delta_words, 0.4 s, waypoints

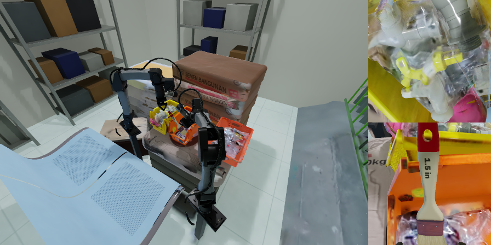R -7 655 761, -49 67 56, 67 -12 73, 42. L -153 640 925, 4 99 16, 23 14 -96, 88. Camera 841, 0 66 75, 100 0 0

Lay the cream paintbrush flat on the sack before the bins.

R left 6 up 1 away 2 tipaway 1 ccw 1 L down 3 tipaway 0 close 1
